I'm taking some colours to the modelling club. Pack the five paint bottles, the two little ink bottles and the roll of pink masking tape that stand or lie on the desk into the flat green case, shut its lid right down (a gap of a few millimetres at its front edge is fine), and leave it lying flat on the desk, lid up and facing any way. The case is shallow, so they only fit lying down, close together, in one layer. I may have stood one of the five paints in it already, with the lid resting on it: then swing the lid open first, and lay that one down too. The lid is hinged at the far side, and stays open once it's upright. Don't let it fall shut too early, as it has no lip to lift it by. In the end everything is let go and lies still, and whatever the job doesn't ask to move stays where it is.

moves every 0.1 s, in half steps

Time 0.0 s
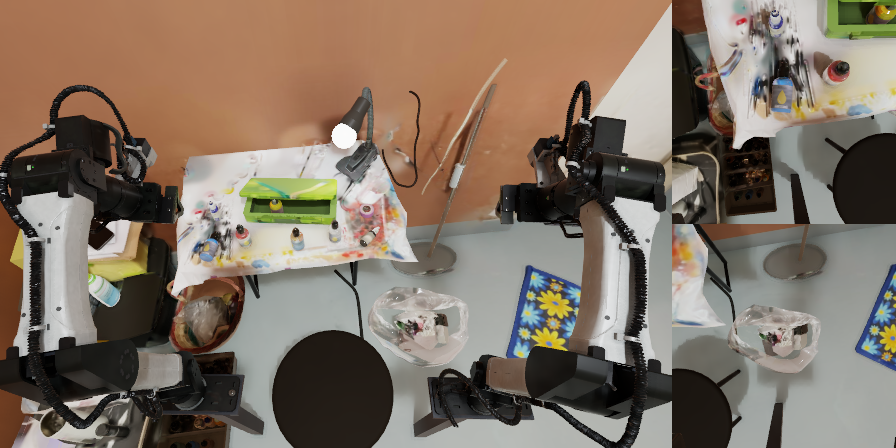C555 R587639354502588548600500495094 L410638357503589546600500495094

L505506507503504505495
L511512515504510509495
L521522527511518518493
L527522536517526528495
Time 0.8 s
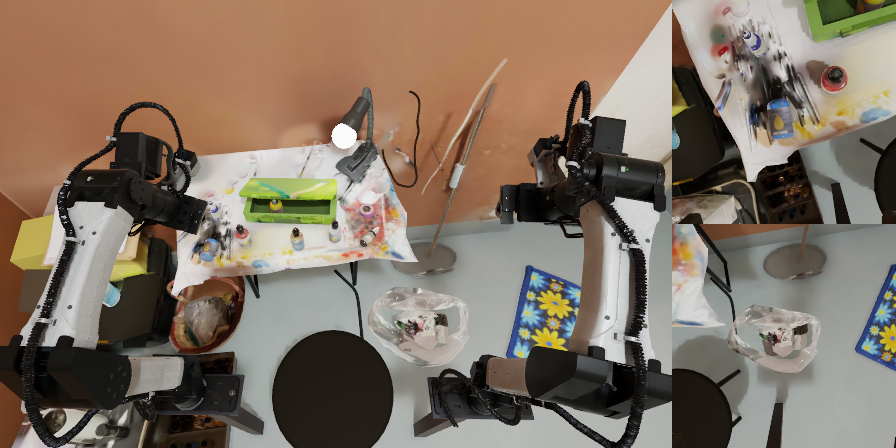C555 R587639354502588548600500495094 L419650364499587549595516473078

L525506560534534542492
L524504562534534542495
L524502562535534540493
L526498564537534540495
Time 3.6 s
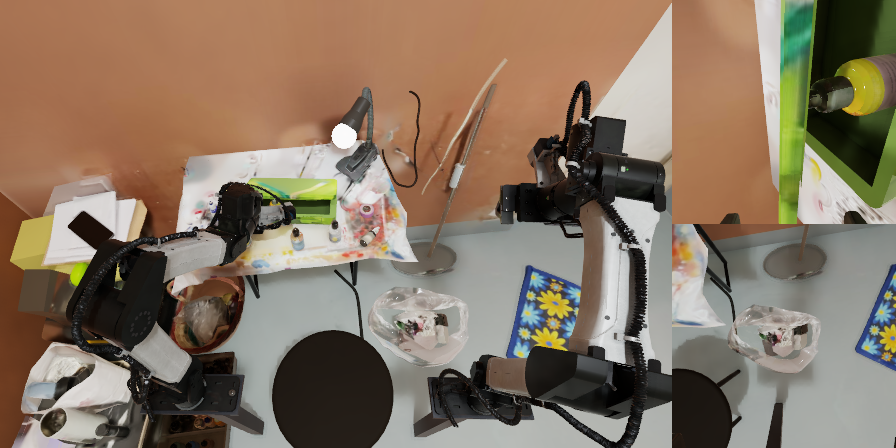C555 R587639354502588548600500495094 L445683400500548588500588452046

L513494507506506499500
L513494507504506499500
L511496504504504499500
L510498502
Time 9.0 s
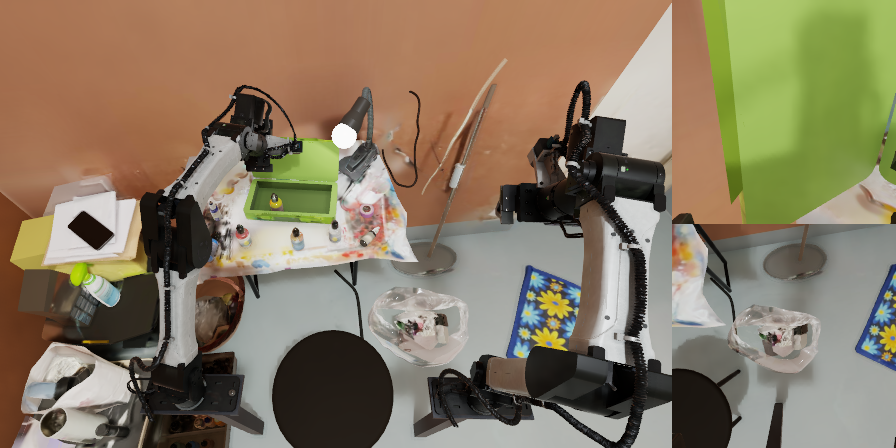C555 R587639354502588548600500495094 L449671436504573568496568427086

L499506504
L499506504
L499506504
L499506504
L501506504
L502506502
L505502497497496493500
L507498493496492489500
L514494482492486478500
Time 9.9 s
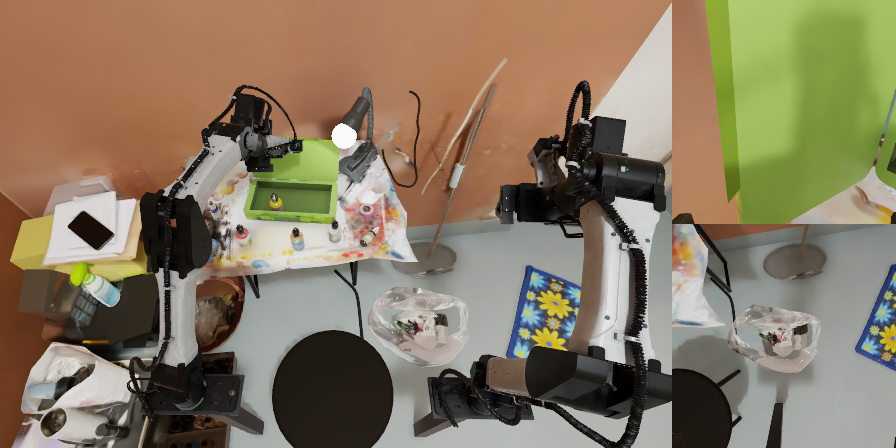C555 R587639354502588548600500495094 L449671435504574567500567426086

L517488475489480471500
L525480468487474463500
L532472464486472458500
L539464461487470454494
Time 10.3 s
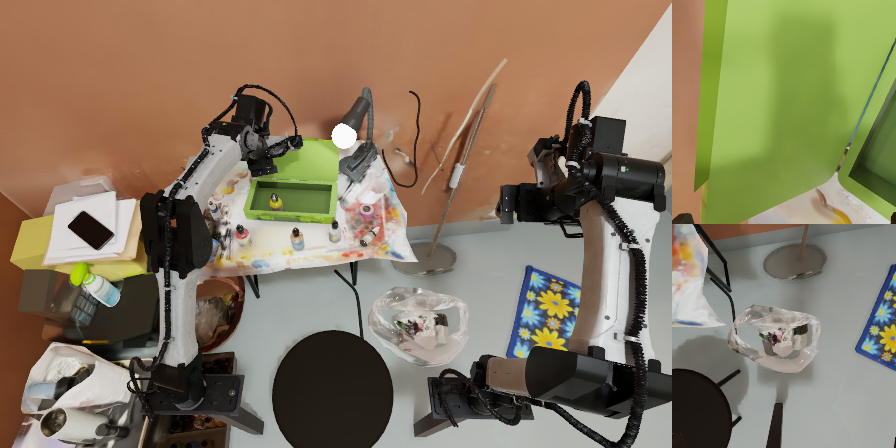C555 R587639354502588548600500495094 L450673432505578562521560423085

L543462460485470454494
L541462457485468454495
L541456459485468454500
L539462457483468454500
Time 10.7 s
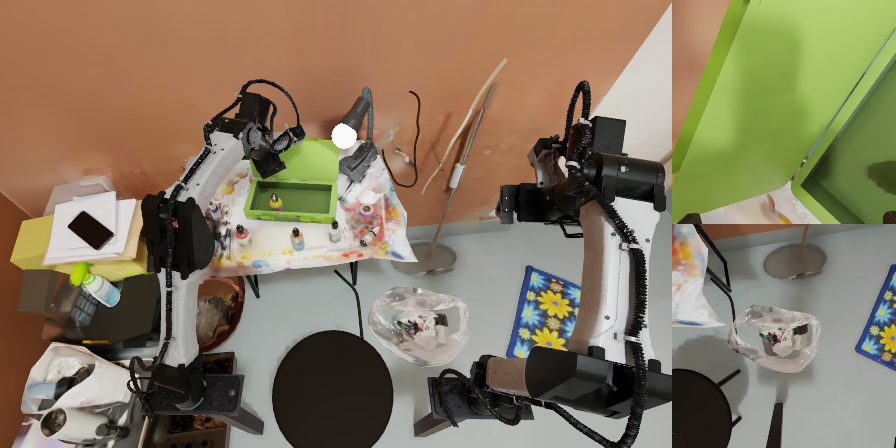C555 R587639354502588548600500495094 L454672428509582557544548424079

L537460457482466456500
L538464455482466456500
L540464455482466458500
L540464455482464458495
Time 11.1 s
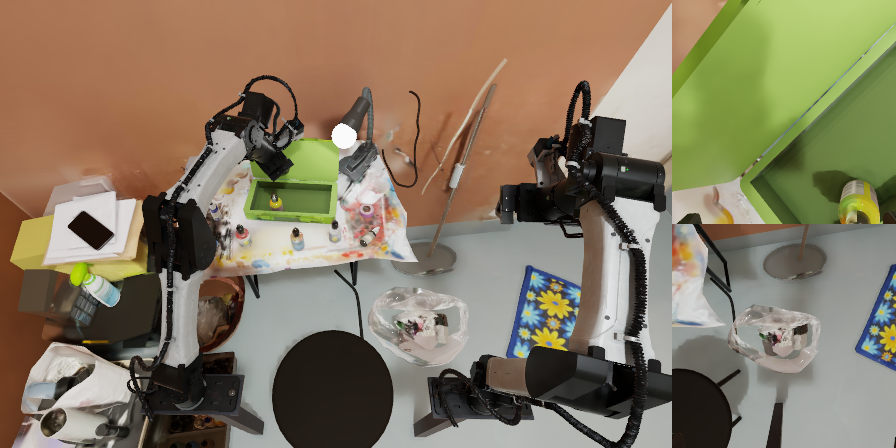C555 R587639354502588548600500495094 L458672423514585551565531431078

L540458455482464458495
L539456457482464460500
L537456457482464460500
L537458457479462461500
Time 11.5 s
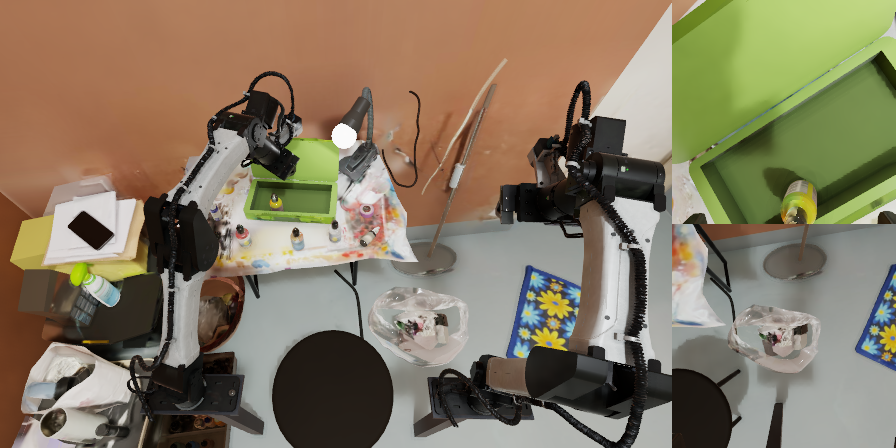C555 R587639354502588548600500495094 L462671418518587546582513444075

L536468454477462463500
L538468455477462463495
L538476455477462465495
L536478454474462466500
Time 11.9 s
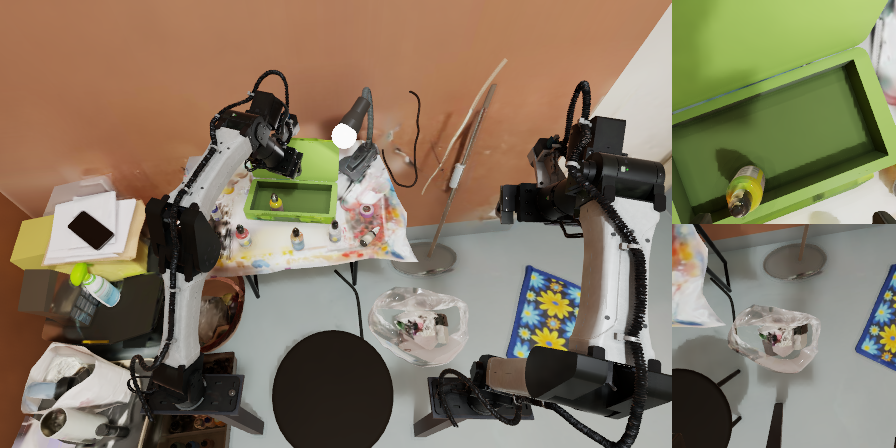C555 R587639354502588548600500495094 L466670414522589541591496459070

L535476456474462466500
L535476458474460468500
L535480458474460468500
L537486459471460470495
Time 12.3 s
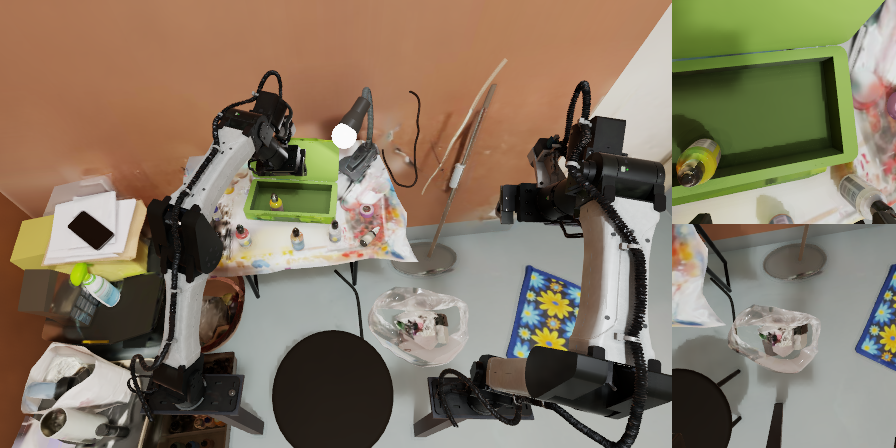C555 R587639354502588548600500495094 L470670410526590536596480481070

L535492458469460471495
L535494458469460473500
L535498460468460475500
L535504460466460475500
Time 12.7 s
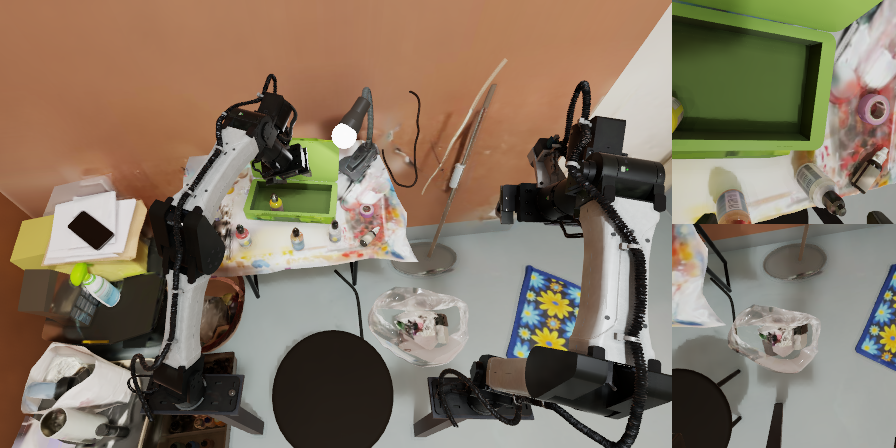C555 R587639354502588548600500495094 L474669405529591529594467507066

L535508460464460476500
L534512462464460478495
L534516464463460480495
L536526464461460482500
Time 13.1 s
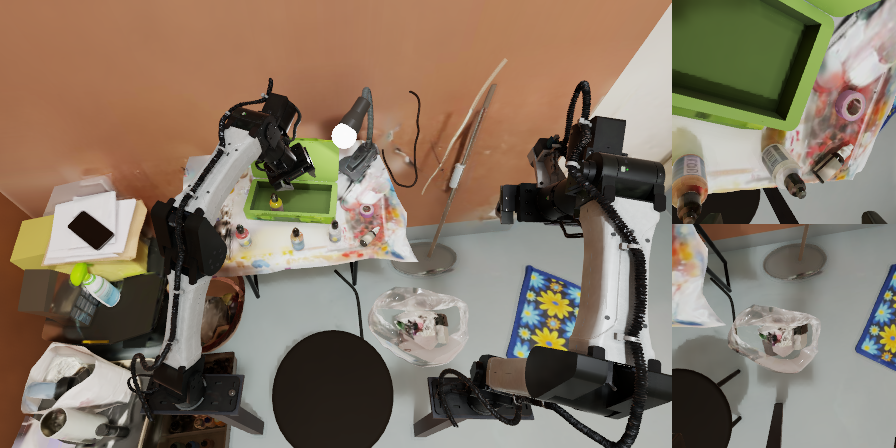C555 R587639354502588548600500495094 L478669401533591524586460531061

L534534464459460481500
L534538464457460483500
L532538464456458485500
L532544464454458487495
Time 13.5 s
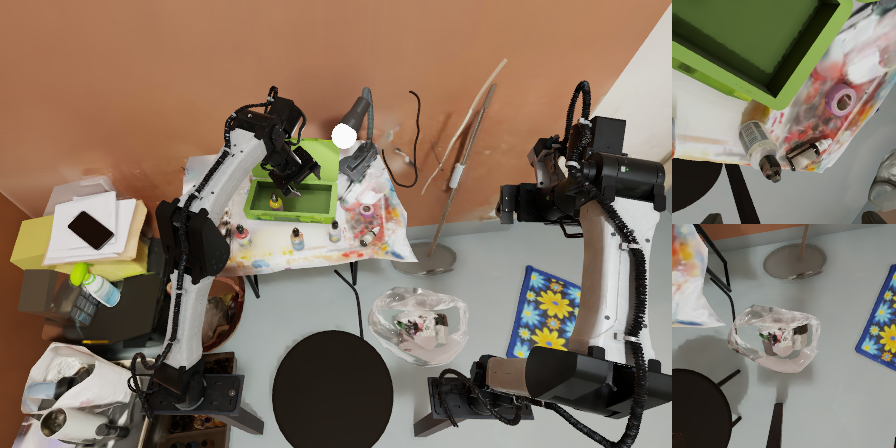C555 R587639354502588548600500495094 L481670399536591519575459552061

L534544462453458489495
L532542464455460489500
L532538464455460489500
L530538463455458491500
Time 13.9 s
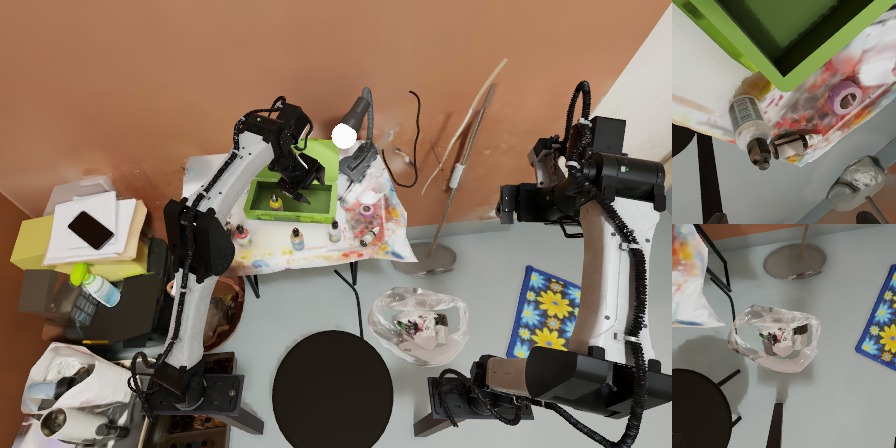C555 R587639354502588548600500495094 L485674396538592512557466575056

L530542463455458491500
L530546463453458492500
L530546463454462495500
L523546468460472498500
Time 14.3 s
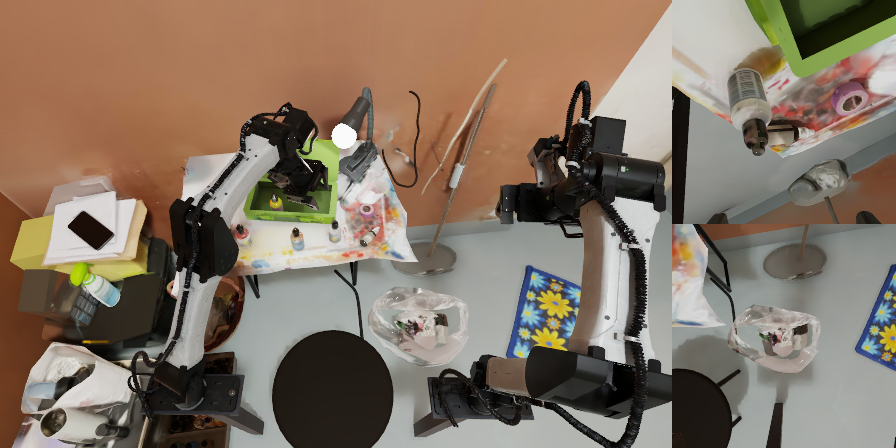C555 R587639354502588548600500495094 L489677393541591506539477589056

L519544469464476499500
L518534471468480498500
L518528473470480498500
L516532473472484498500
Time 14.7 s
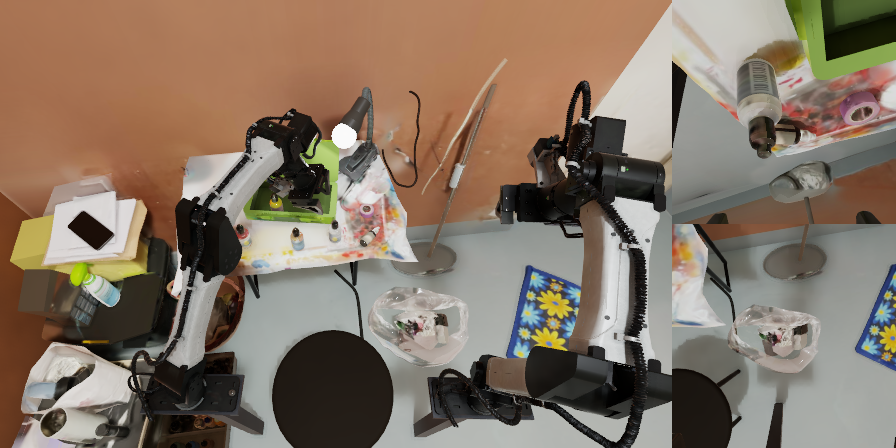C555 R587639354502588548600500495094 L491680392541591502527485595056

L518534473471484500500
L516536473471484500500
L513534474474490499500
L511528476478496500500
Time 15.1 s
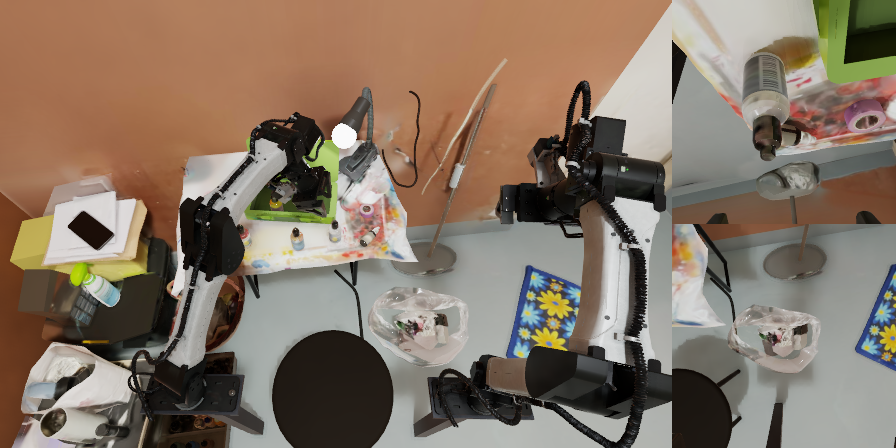C555 R587639354502588548600500495094 L492681392542591500520491598056

L509524477482500500500
L507522477485502501500
L505520476485502501500
L505520476485502501500
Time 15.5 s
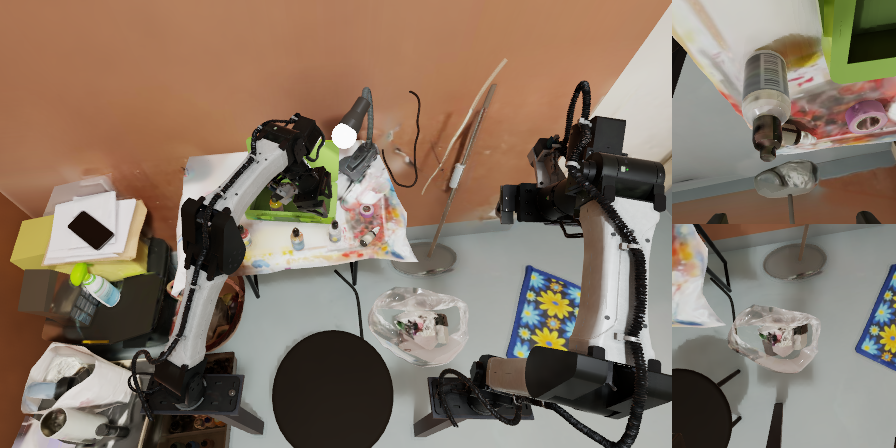C555 R587639354502588548600500495094 L492682391542591498519493598056

L504520478485502501500
L502518482489502502500
L500510490494502501500
hold
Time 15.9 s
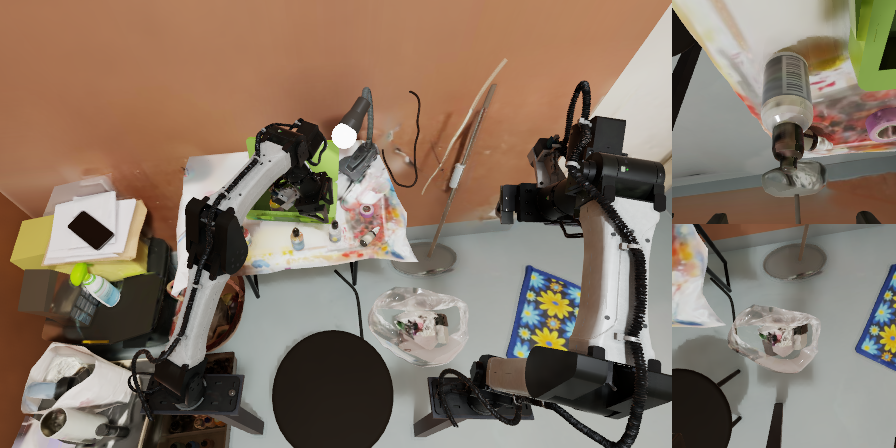C555 R587639354502588548600500495094 L493684389542591493519498598056

hold
hold
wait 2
L506518501
L512536500
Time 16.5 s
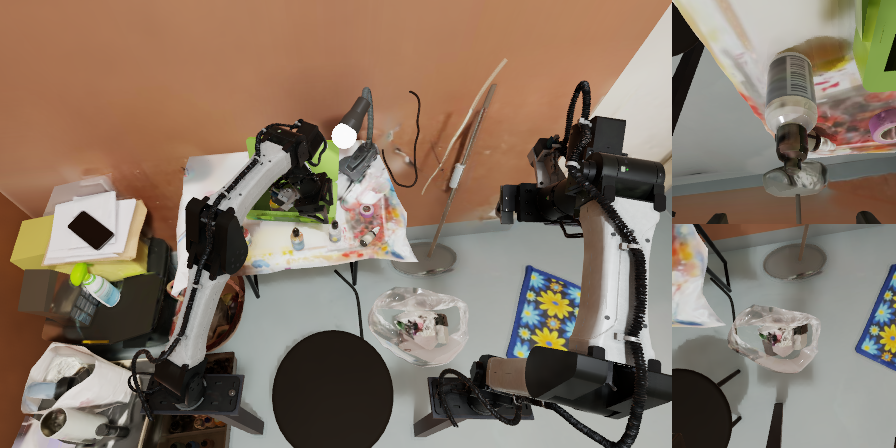C555 R587639354502588548600500495094 L493686388541591492519500598056

L520552500
L528552504
L533538511509498496500
L529528516511498496500
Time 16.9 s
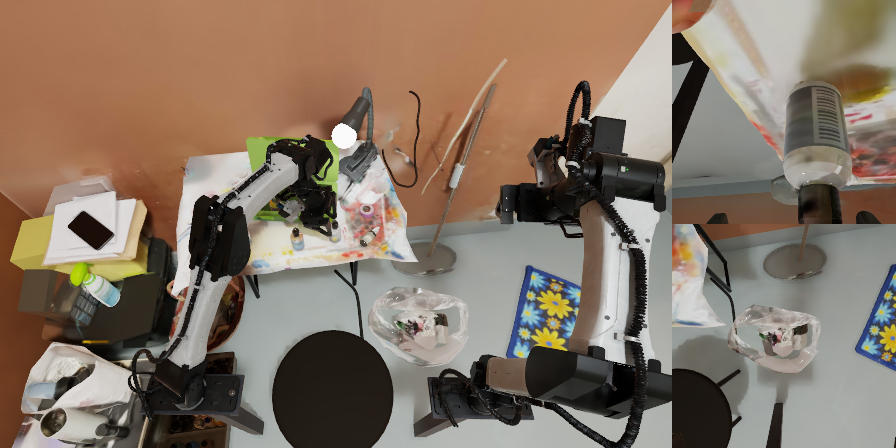C555 R587639354502588548600500495094 L495695385540591488521504598056

L522510521511496496500
L513506519509496496500
L507506516507496497493
L503506513506496499493
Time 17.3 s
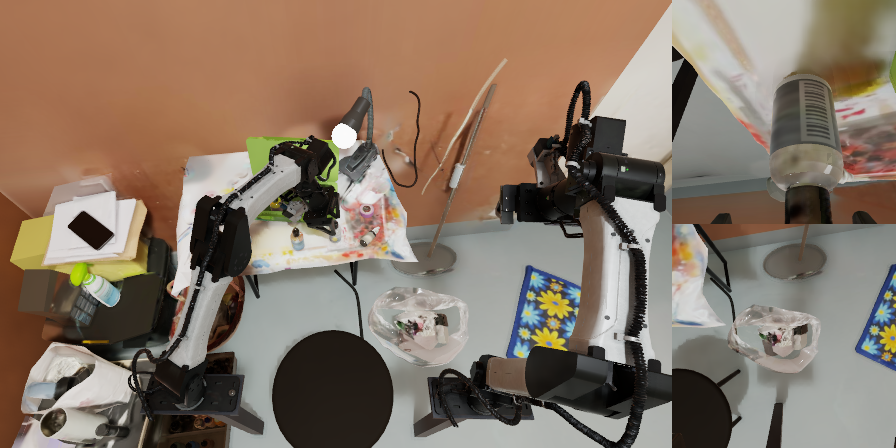C555 R587639354502588548600500495094 L497696386541591490520501598053

L503502513504498499486
L502502511504498499486
L502502511504498499486
L500502508504498501486
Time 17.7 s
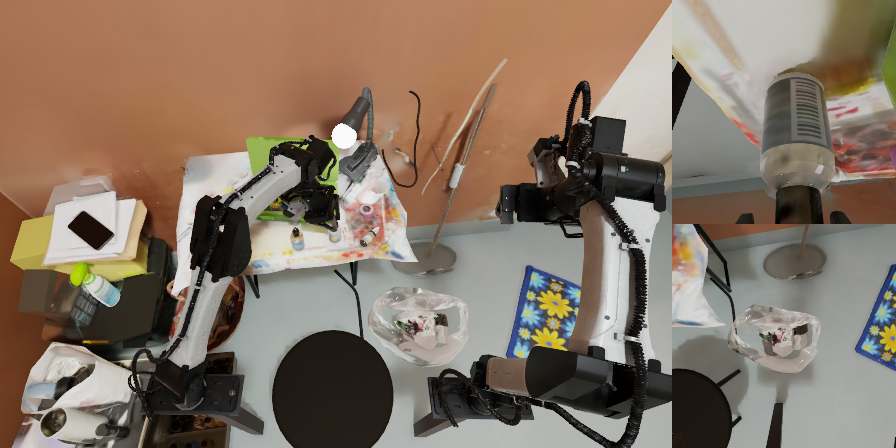C555 R587639354502588548600500495094 L498696387542590492520500598031

L499502504502498500486
L498500502502500502486
L496502499502500502486
L496500499502500502487
